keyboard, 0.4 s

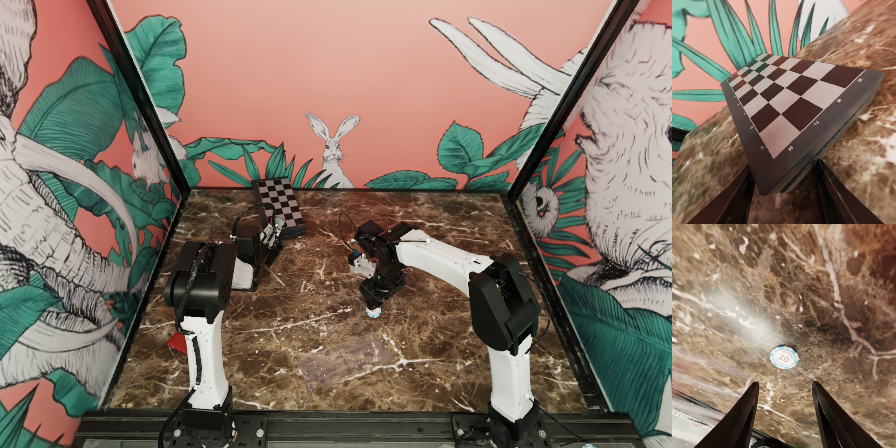R 122 818 417, -7 99 -8, 75 11 65, 55. L -195 853 645, 11 46 88, 84 43 -33, 59. Camera 878, 1 77 64, 100 -2 0

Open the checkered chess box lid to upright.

R> x1 L> a1 r5 s4 j2 z12
